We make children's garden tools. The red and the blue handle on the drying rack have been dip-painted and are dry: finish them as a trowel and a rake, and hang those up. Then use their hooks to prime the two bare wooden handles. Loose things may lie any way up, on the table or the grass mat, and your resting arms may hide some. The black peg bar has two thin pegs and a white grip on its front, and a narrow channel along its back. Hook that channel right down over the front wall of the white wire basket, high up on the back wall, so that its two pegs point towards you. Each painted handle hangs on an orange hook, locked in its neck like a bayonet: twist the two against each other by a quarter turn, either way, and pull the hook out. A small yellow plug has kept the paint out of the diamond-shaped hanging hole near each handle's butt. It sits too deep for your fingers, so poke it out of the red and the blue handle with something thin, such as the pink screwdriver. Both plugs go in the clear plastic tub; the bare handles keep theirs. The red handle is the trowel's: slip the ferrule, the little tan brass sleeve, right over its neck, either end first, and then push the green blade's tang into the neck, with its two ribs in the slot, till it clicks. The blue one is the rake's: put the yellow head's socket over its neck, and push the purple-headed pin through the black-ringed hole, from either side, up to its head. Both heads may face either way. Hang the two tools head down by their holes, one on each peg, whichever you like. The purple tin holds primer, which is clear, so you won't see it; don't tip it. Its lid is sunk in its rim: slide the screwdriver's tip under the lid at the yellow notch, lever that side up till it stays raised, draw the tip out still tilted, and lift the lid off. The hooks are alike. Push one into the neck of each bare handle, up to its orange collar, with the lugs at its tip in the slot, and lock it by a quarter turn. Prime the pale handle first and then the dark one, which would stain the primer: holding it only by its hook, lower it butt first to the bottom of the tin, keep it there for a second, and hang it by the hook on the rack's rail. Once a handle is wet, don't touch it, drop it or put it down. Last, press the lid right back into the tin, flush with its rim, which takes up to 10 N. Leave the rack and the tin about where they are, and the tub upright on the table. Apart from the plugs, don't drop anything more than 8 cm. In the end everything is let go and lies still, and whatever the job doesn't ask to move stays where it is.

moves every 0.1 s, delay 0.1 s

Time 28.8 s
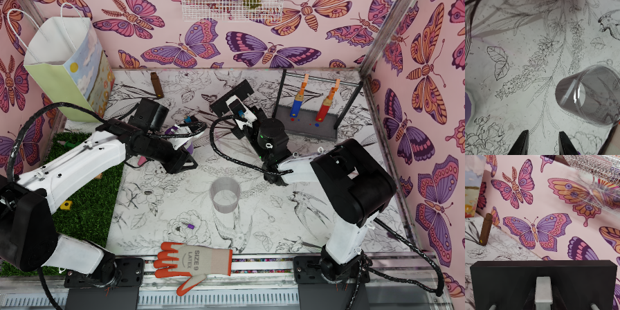C562 R507657380455492589582457538012 L475674333559580511557468424027

R498459519501512509490 L502498500
R495451522502513511490 L502499500
R496460517502510509490 L502499500
R497463516502511509490 L502499500
R497467517500512509490
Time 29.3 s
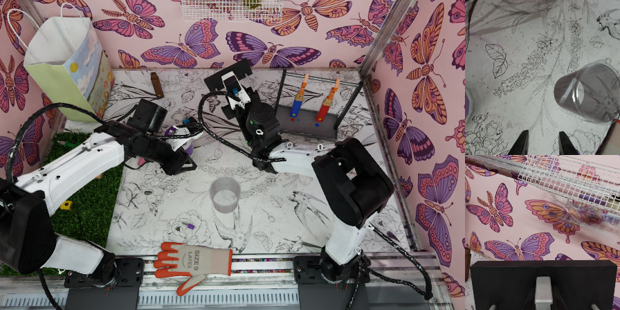C562 R505644386467484593590466526012 L475673333560579510557467425027

R493460520501513510490
R495468516501510508490
R497468515500510508490
R498469516499511508490
R495465517500511508490
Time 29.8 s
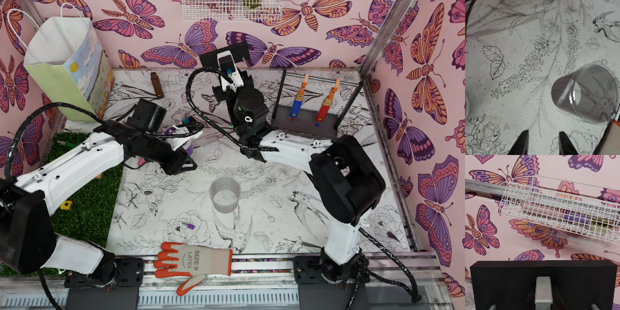C562 R501631392481478596596477514012 L476673333561578510556466425027

R493459516501511509490
R494459516501511510490
R496467514500510508490
R496472514499507507490
R495478513499505505490
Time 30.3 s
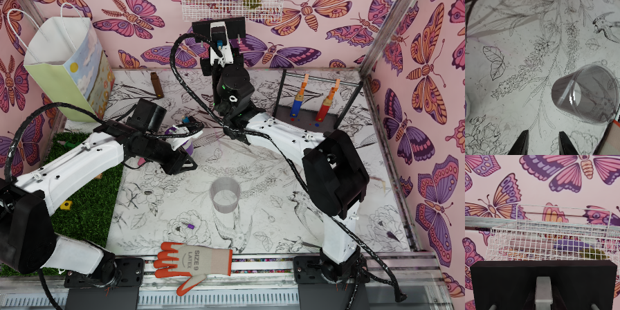C562 R498616397496472596600490501012 L476673333562578510556466425027

R494480513499504504490
R495485509499502502490
R497491510
R498494511499501499490
R498494513
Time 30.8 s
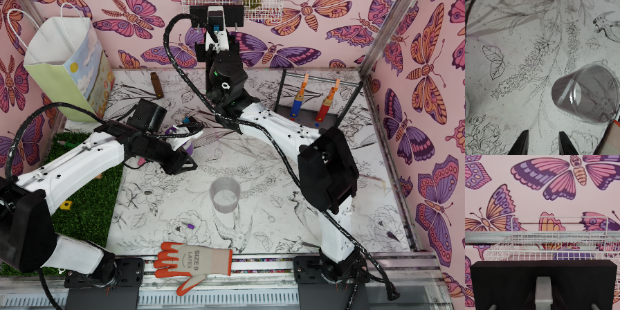C562 R496611401500471596600495499012 L476673333561578510556465425027

R500495513
R501494513500501499490
R502493509
R503492510
R505492511
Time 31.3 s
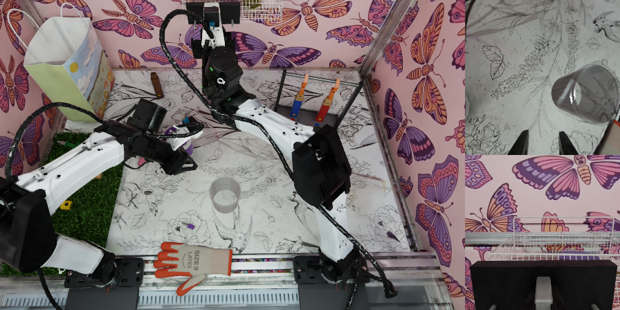C562 R494611403500471596600495498012 L476673333561578510556465425027

R504492510
R504493508
R502494506
R501494504
R501493504
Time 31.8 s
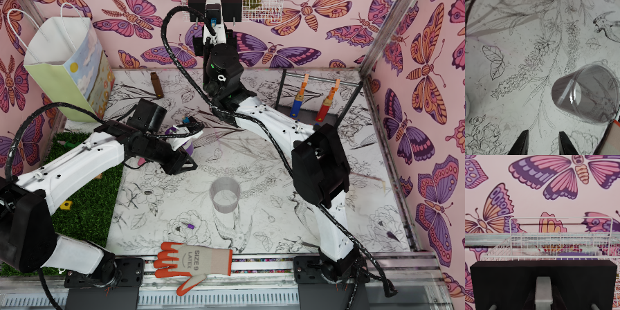C562 R495611405501471596600496497012 L476673333561578510556465425027

R501493504
R500494504
R500497503
hold
R498502500
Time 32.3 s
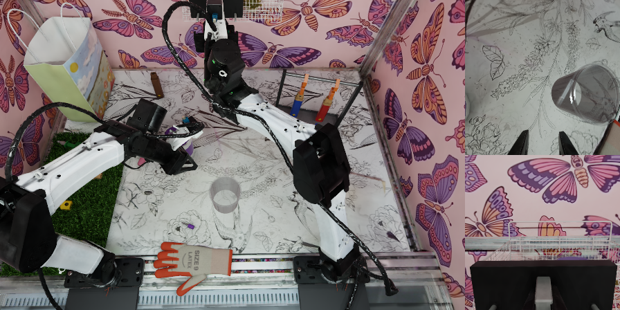C562 R496609406501471596600495498012 L476673333561578510556465425027

hold
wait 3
R500501502
R499502505
R500501509
R501499511500501501490
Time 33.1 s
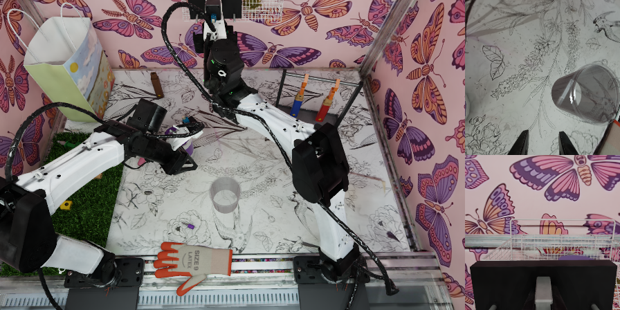C562 R495610407500471596600494498012 L476673333561578510556465425027

R503497511
R503497510
R502498509
R501500508
R501501507
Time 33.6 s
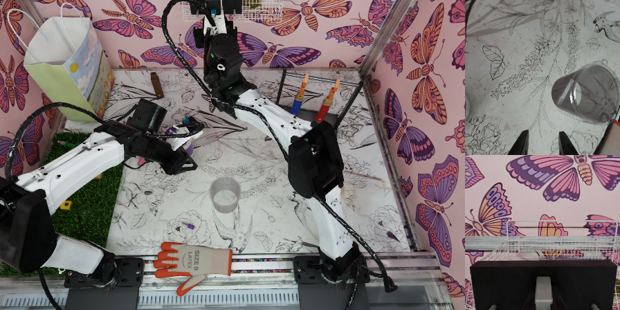C562 R495610411501471596600494497012 L476673333561578510556465425027

R501501507
R502500505
R502500505
R502501504
R502501504
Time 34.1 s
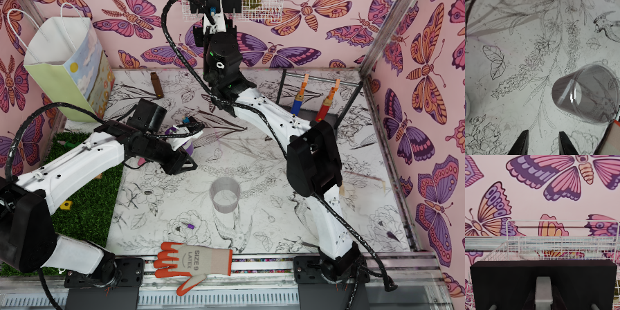C562 R495610412501471596600494497012 L476673333561578510556466425027

R502501504
R502501505
R502501504
R502501504
R503501504
R503501504
R502501504
R502501504
R503502504
R503504504501500502490
R503507504
R503512504
R503517504
R503522504
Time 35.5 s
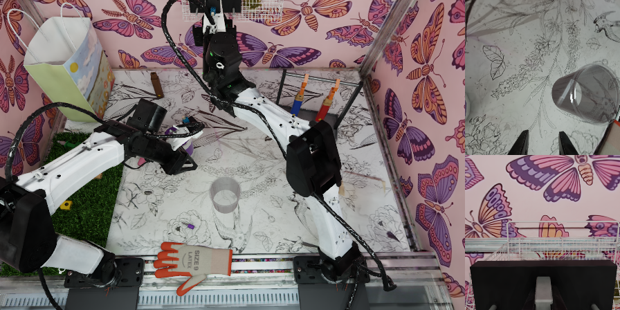C562 R495609411502470595600496497012 L476673333561578510556466425027

R502527504
R501529503
R501530503497500498490
R501529502496500497490
R500527501496501497490
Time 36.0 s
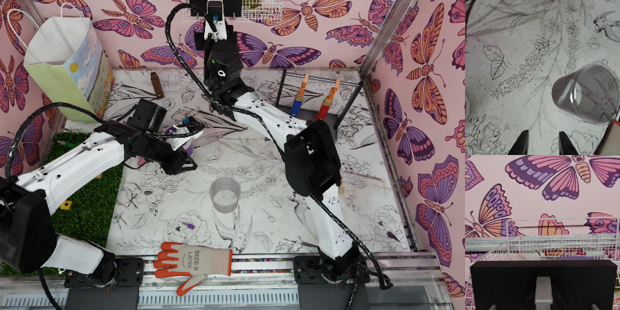C562 R495613411501468595600498498012 L476673333561578510556466425027

R501522501496501498490
R501520500496501498490
R500519498496501497490
R500519496496501497490
R500518494495501497490
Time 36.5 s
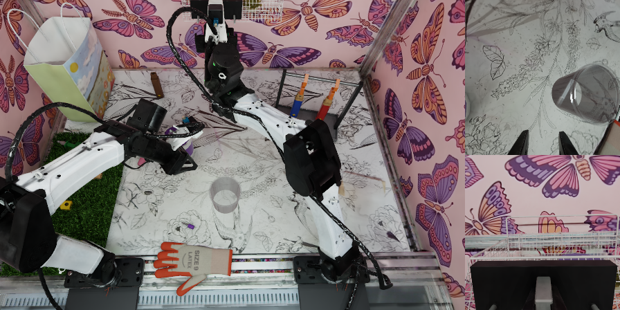C562 R495614411501467595600498498012 L476673333561578510556466425027

R500518493495501497490
R501518493495502497490
R502518494494502497490
R503518495494503498490
R503518495494503498490
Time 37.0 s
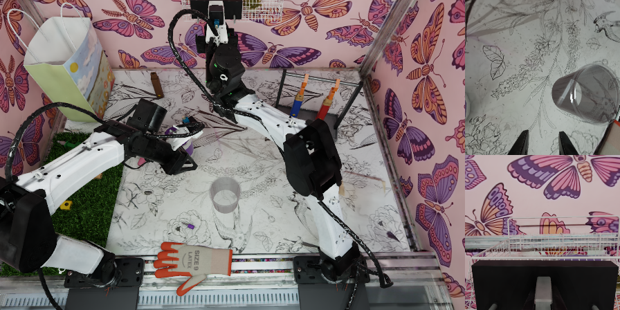C562 R495614411500466594600497499012 L476673333561578510556466425027

R503518495494503498490
R503518495494503498490
R503518495494503498490
R503518495494503498490
R503518495494503498490
R503518495493503498490
R503518495493503498490
R503518495493503498490
R503518495493503498490
R503506502494503498490
R504495509494503498490
R504494509494503498490
R501495506496502499490
R503501505497501499490
R504504505
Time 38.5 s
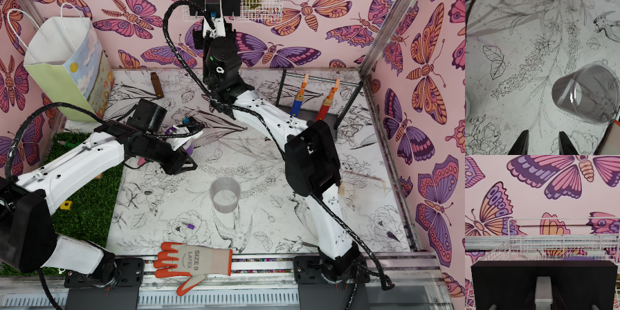C562 R494611411501470595600496498012 L476673333561578510556466425027

R504504504
R504504504
R504504504
R504504504
R504504504
R504504504
R504504505
R504504504
R504504504
R504507504
R505509504499501500490
R505514504
R504518503
R504522502
R504525502
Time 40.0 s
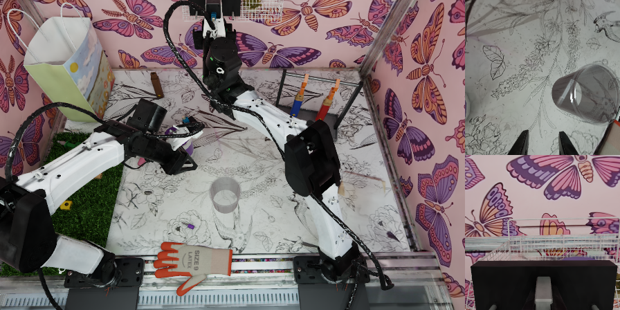C562 R495612411501469595600498498012 L476673333561578510556466425027

R503525501497501498490
R502522500497501498490
R502518500497501498490
R502514499
R502512497
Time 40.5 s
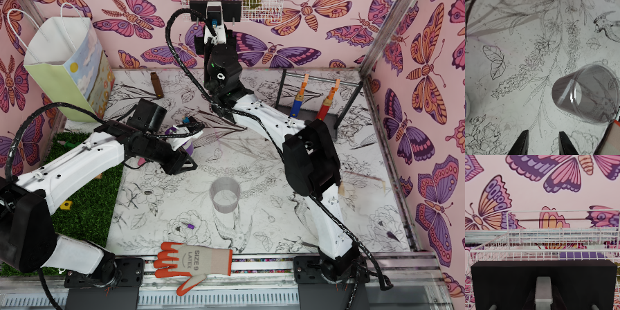C562 R495616411501469595600497498012 L476673333561578510556466425027

R502511495498501498490
R502510493497501498490
R502509492497501498490
R502510492496501498490
R503509493496502499490
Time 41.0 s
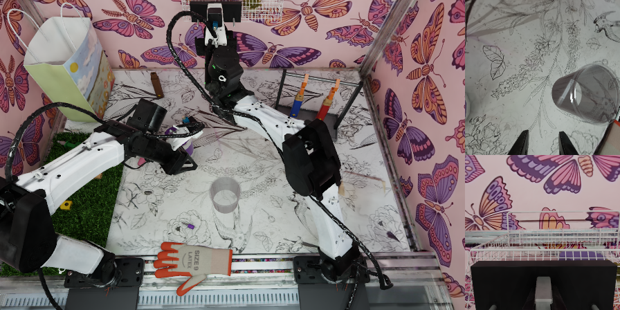C562 R495616411500468595600496498012 L476673333561578510556466425027

R503509494496502499490
R503509494496502499490
R504510494496502499490
R504509494496502499490
R502509495496502499490
R500509495496502499490
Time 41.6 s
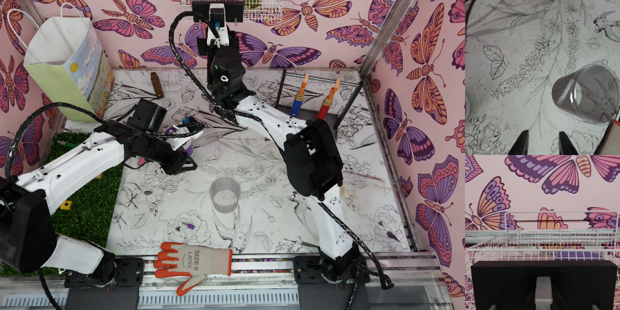C562 R496616411500468595600496498012 L476673333561578510556466425027

R499509495496501499490
R499509495496501499490
R499509495496502499490
R499509495496502499490
R499509495496501499490
R499509495496502499490
R499509495496502499490
R499509495496501499490
R500507497496502499490
R500505499496502499490
R500504500496502499490
R500503502496502499490
R500503502496502499490
R500503501497502499490
R500503500497501499522
R499503500497501500522
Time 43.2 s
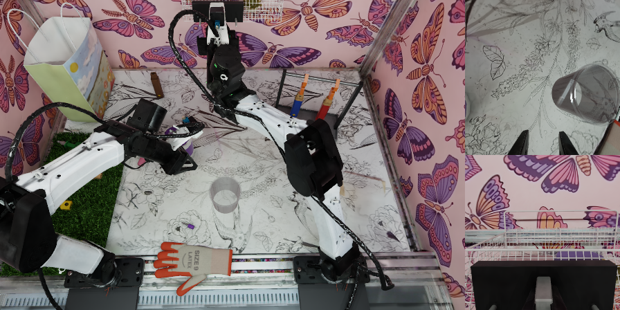C562 R496616411501469595600496498014 L476673333561578510556466425027

R499503500498501500518
hold
R501497499
R501497499
R501497499
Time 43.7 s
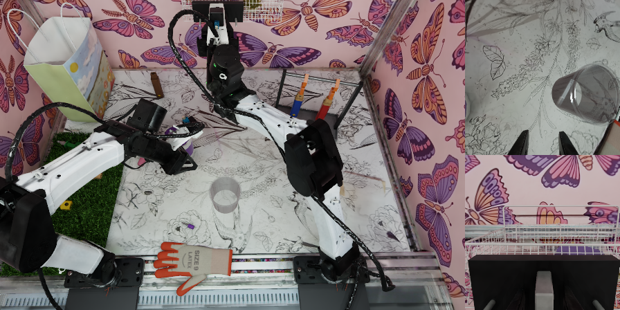C562 R497618412502472596600495497032 L476673333561578510556466425027

R500497499
R500497499
R499497499
R499498499
R499498499
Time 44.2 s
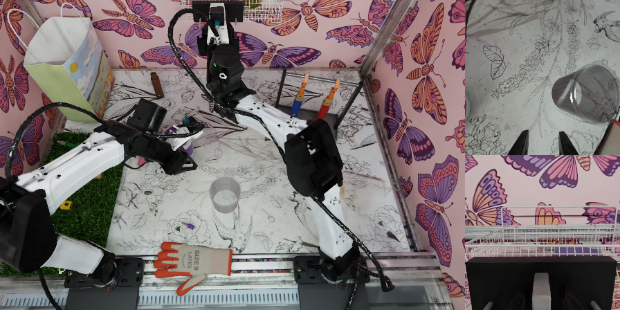C562 R497617412502471596600496497032 L476673333561578510556466425027

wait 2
R500499495 L496501499499498501500
R500498491501501500500 L491502499497495502500
R501498482 L484504498494491504500
R502499475 L479505496492487504500
R507498467500502500500 L472505494490482505500
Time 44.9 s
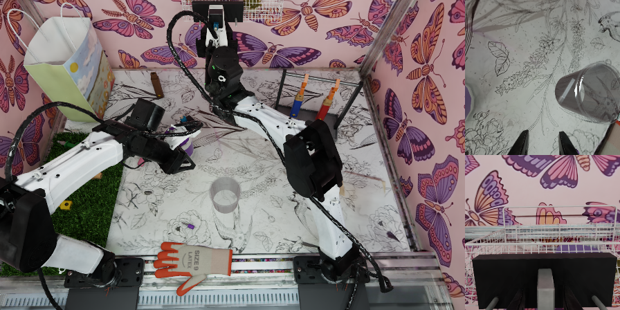C562 R495620409502473596600495497032 L473674334559580511561465429027

R512490461501503502500 L467505491489479505500
R522494461500505504500 L463507488488477506500
R529501463498507505500 L463509486487477506500
R526504474498506504500 L472509487489482505500
R528512481497506504500 L475509487489484504500
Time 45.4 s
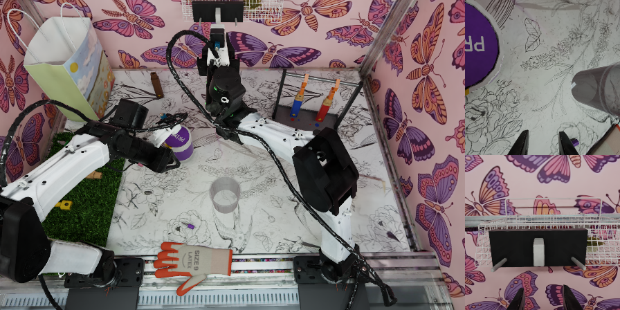C562 R500622396506476597600496493032 L462674335551585517579463451027

R530519483496505503500 L476509487490484504500
R534525482494505503500 L474509487490483504500
R537525484495505503500 L474508486491483505500
R539522486495504504500 L474508486491483505500
R539524488496504504500 L473508486491483504500
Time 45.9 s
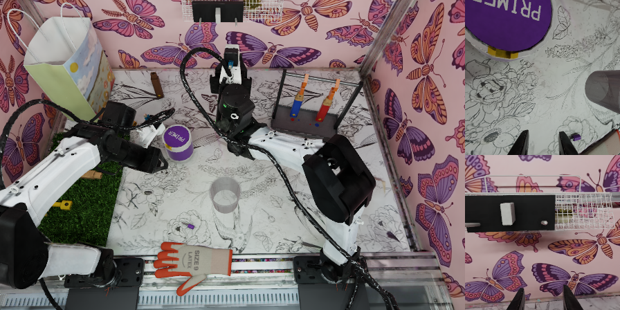C562 R508633389510484598599496489032 L455675334544588518588463469027

R542525491495504504505 L473509485491482504505
R541526492495504504505 L473509485491482504505
R540527492495503504500 L474509485491482505500
R539527492495503503500 L474509485491482505500
R539528492495502503500 L474510485491482505500
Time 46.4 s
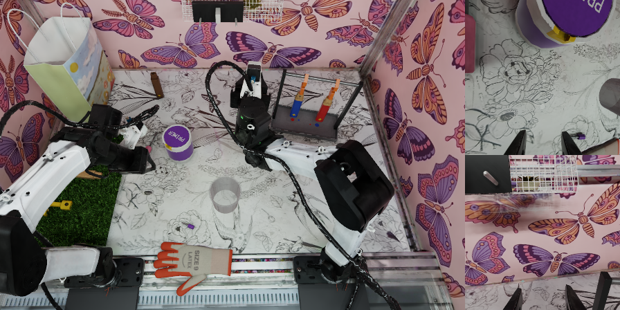C562 R521643386516492598599497484036 L447676333537591520593465489031

R537527493495501503500 L474510484491482504500
R537526493495500503500 L474509484492482504500
R536525494495500503500 L474509484492482504500
R535526494495499502500 L475509484492482504500
R536525496495499501500 L474509484492481505500
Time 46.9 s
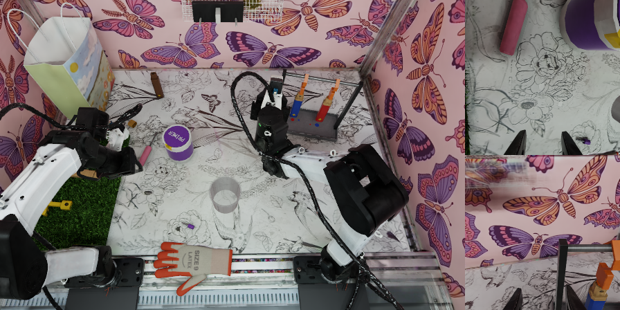C562 R538657384521502598598496479036 L437678332527594521594469514031

R538523498495499501500 L473510483492480505500
R533517499496499501500 L476509483492482505500
R531510501498499501500 L473509482492480505500
R529508502498499500500 L470509481492478505500
R525506501 L466510480491475506505
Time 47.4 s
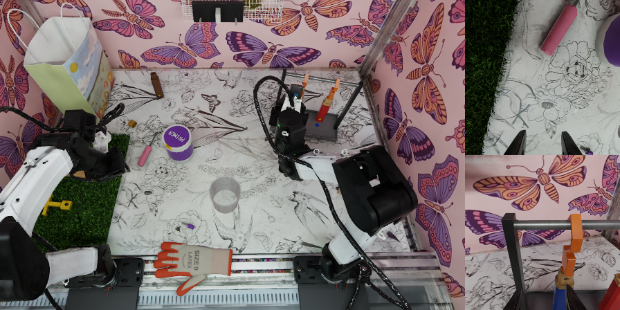C562 R552664385524508597597494476036 L428679332518596522590475537031

R521503500499500500500 L465510479491474506505
R510501498 L465511479491474506500
R504500496 L465511478492473506500
R502500496 L466511478492473507500
R502500495 L466510479492473507500
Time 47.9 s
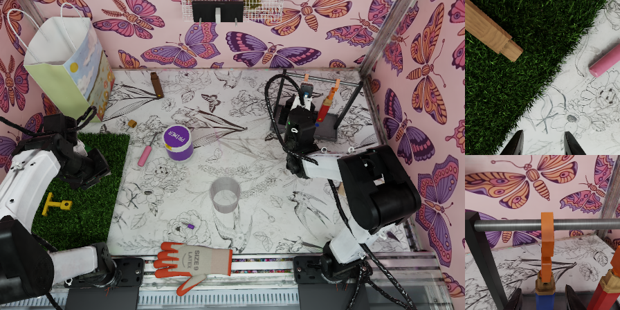C562 R557665386526509596597494475036 L414681330505598520574483565035

R503500495 L466510479493473507500
R503500495 L465510479493473507500
R502499496 L466512478493473507500
R501499498 L467512478493473507500
L467514478493472507500
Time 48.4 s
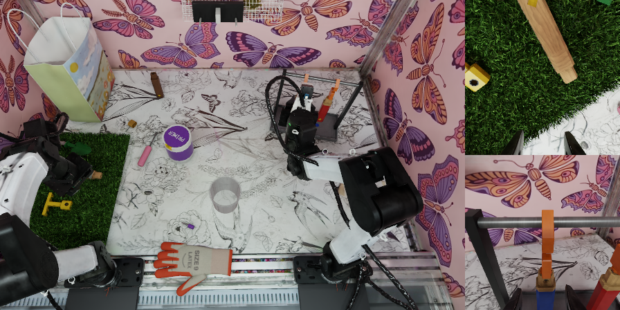C562 R557665385524509597597494476036 L401682327492599515550491586035

L467514479494472507500
L467514479494473507500
L470513480495475506500
L478512483495481505500
L483511484496483505500
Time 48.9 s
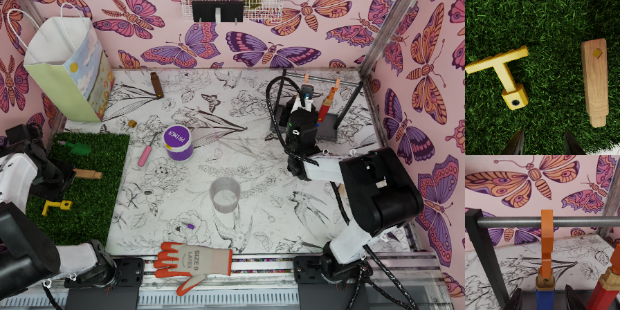C562 R557665385524509597597494477036 L388685325482598509522495598035

L486511484496486504500
L487511483496486503500
L490511484495489503500
L493511485495490502500
L494510485495491502500
